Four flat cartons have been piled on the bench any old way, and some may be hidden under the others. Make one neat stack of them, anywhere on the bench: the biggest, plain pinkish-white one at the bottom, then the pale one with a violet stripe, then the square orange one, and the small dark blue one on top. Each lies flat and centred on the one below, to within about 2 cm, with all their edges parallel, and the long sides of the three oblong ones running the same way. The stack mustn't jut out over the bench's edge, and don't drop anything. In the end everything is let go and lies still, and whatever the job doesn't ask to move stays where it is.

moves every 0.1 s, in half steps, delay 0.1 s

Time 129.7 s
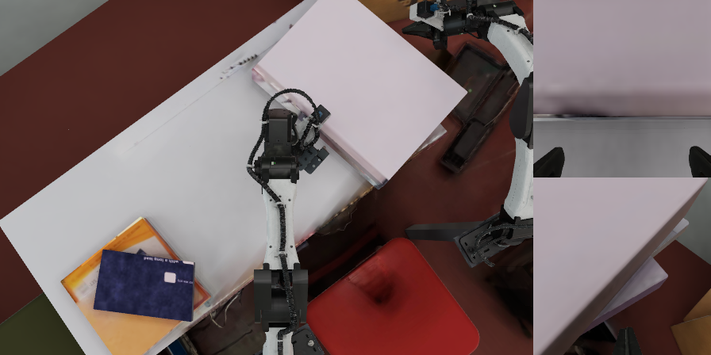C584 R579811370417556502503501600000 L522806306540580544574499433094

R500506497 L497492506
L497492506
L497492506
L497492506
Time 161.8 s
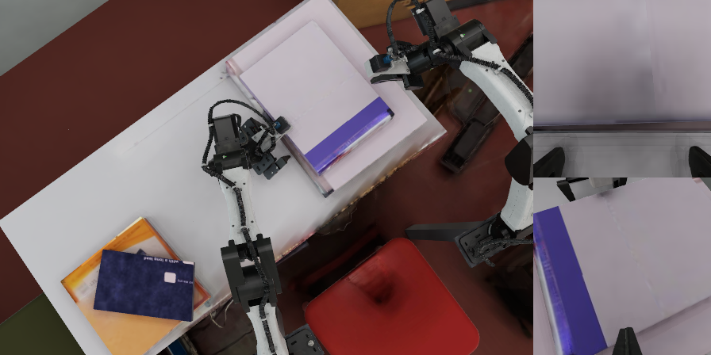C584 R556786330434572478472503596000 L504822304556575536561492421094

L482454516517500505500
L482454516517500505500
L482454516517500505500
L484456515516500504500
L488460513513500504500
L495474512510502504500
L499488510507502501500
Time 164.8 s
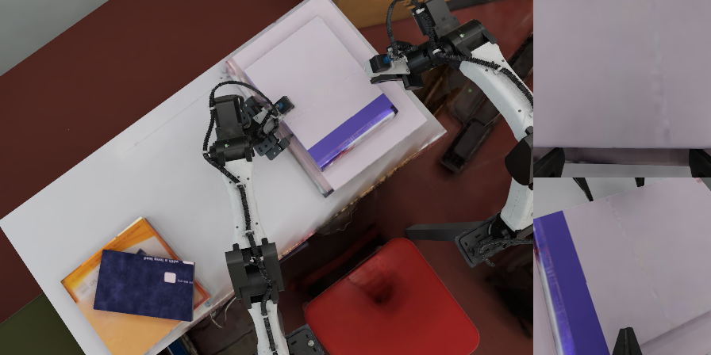C584 R556786330434572479472503596000 L506808316554572544563501422094

R494516500 L552538526496502496500
R494516500 L542540520494502497500
R494516500 L536540517493502496500
R494514500 L520510502496502496500
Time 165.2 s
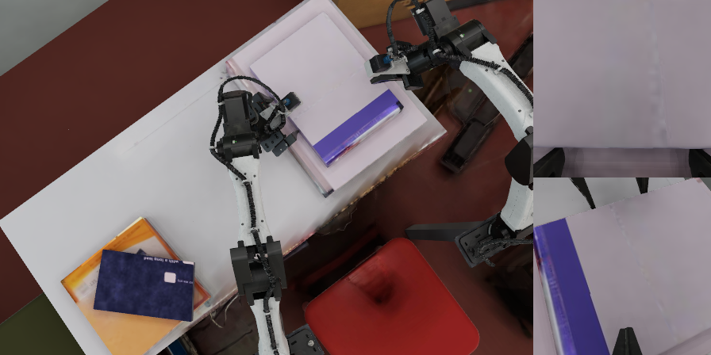C584 R555786330434572478472503596000 L509808318554572544562501422094

R496512502 L505480486496504496500
R500504503 L495470473494504495500
R500496503500500500500 L486458465495504493500
R501492501503500500500 L482450472500502494500
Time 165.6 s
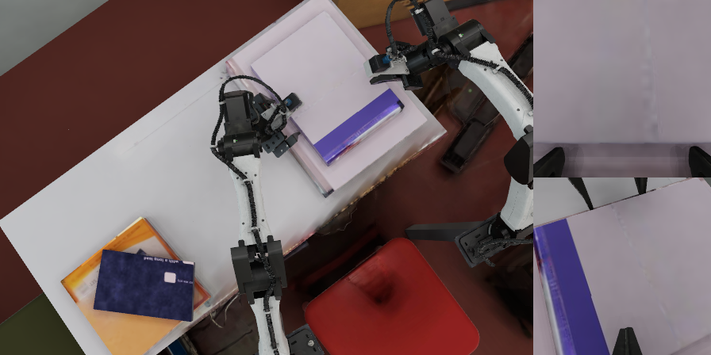C584 R555787330434572478472504596000 L509808315555573541561498421094

R501490501 L478448480504500496500
R501490501 L488466486
R501490501 L501488487500502494500
R500490500 L509500490495504493500
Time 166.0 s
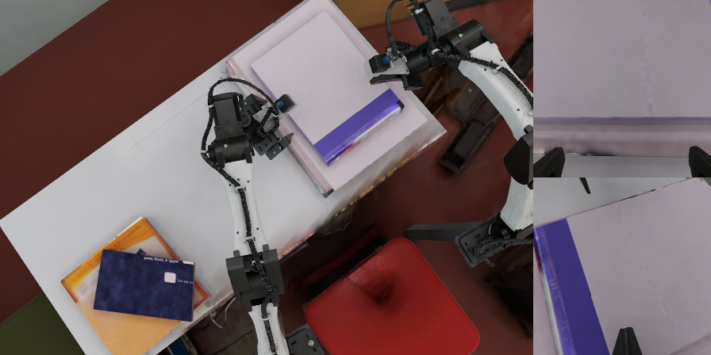C584 R555787330434572478472504596000 L505801314554572544562501422094

R500490500 L509502490495504493500
R500490500 L508498494497504494500
R500490500 L507498495
R500490500 L506496497
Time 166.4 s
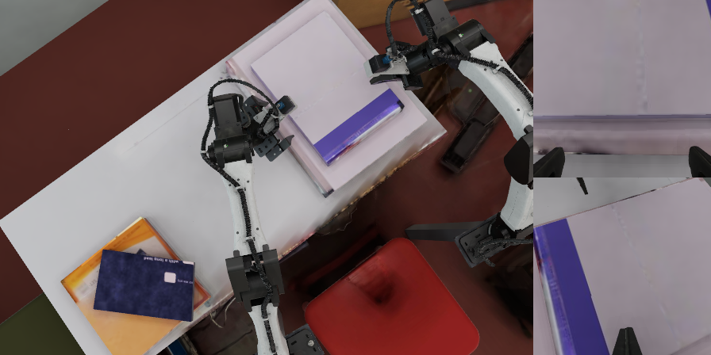C584 R555787330434572478472503596000 L506801313555572542562499421094

R501490501 L507496498
R503494500 L506496500
R503496500 L506496500
L506496500
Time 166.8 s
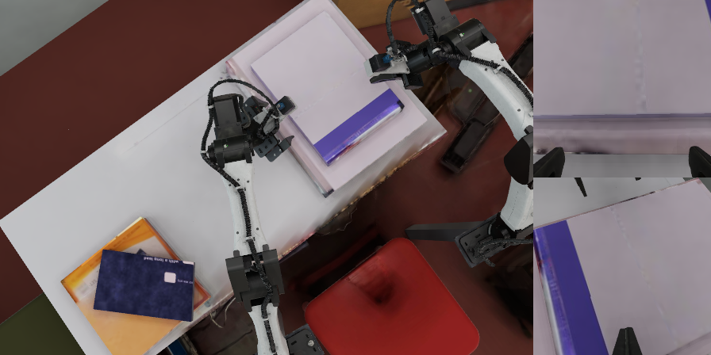C584 R555786330434572478471503596000 L506801313555572542561499421094

L506496500
L506496500
L506496500
L506496500
L506496500
L506496500
L506496500
L506496500
L504496501
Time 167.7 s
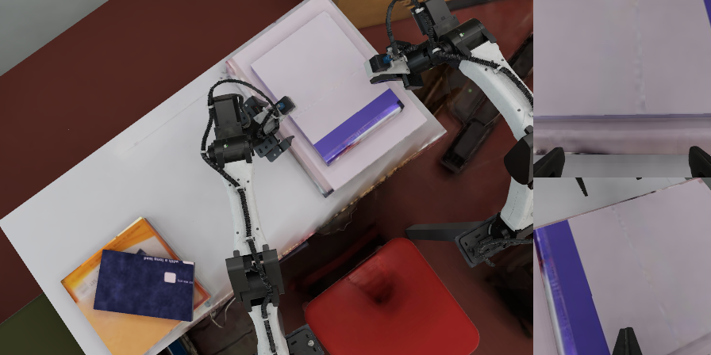C584 R555786330434572478471503596000 L506801313556572542561499421094

L503496503
hold
L501504501
L500506500
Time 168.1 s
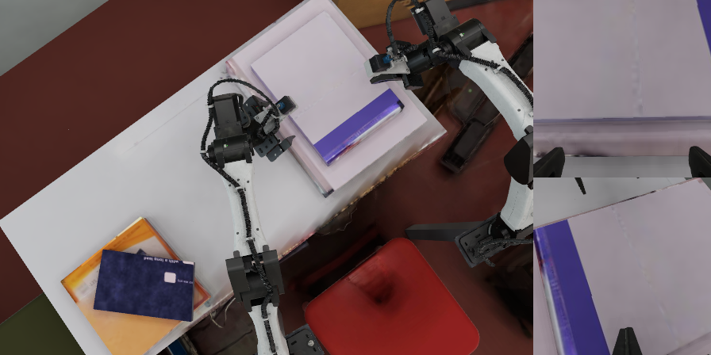C584 R555786330434572478471503596000 L506800313557571542561499421094

L499506501
L499506501
L483512492494486500500
L464518483487474502500
L437516450474454498500
L412498433470438497500
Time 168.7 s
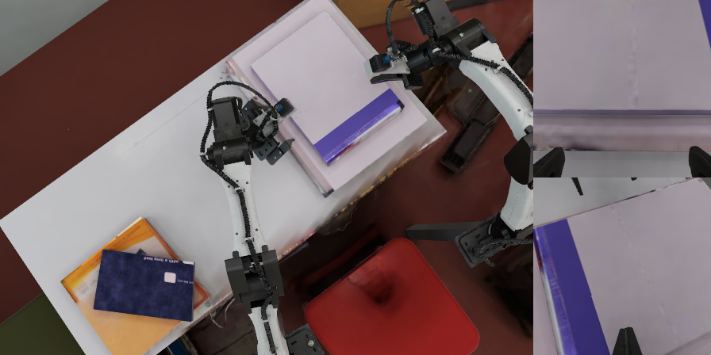C584 R556786330434572478472503596000 L504804308555573540566491425094

L393480401462424494500
L383472382454416493500
L382476372452412493500
L384488363444412492500
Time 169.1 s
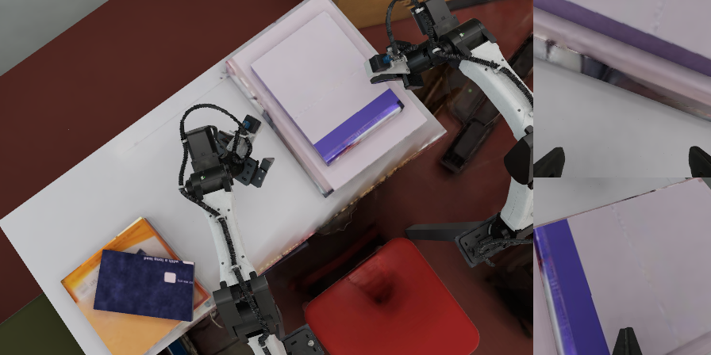C584 R556786330434572478472503596000 L486798291543579544587476457094

L391496356442412490500
L395500351439414490500
L392488354442414490500
L391476359446414491500
